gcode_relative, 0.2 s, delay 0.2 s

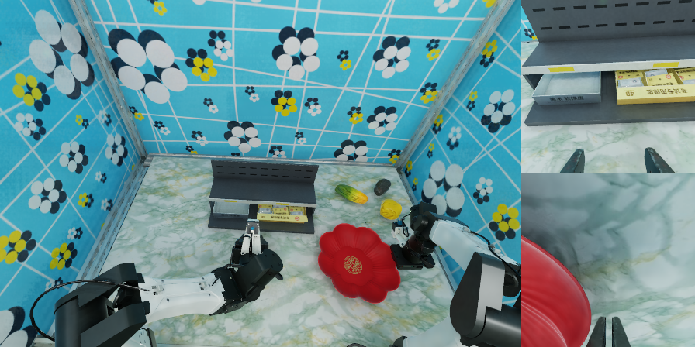R 265 -409 45, -1 -12 -99, 1 -99 12, 4. L 300 61 121, 92 -1 -39, -2 -100 -2, 46. Camera -51 45 797, 67 0 -74, 3 -100 3

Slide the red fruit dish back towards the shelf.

T1 G91 G1 X0.8 Y0.2 Z31.5 A2.0 B0.1 C0.2 S45.4
T2 G91 G1 X0.0 Y0.0 Z0.0 A0.0 B0.0 C0.0 S44.8
